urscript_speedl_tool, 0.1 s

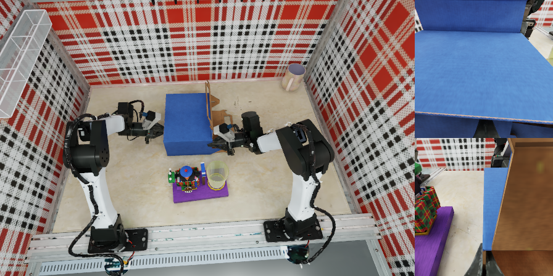R 12 783 441, -97 24 -5, -5 -1 100, 2. L -166 783 507, 96 25 11, 11 1 -99, 0. Camera 874, 0 86 52, 100 0 0

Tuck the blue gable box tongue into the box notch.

speedl(in_tool([-0.031, -0.007, -0.011, -0.08, -0.11, 0.26]), a=5) # right
rq_move(255) # right
speedl(in_tool([0.000, -0.004, -0.003, 0.04, 0.00, 0.03]), a=5) # left
rq_move(255) # left
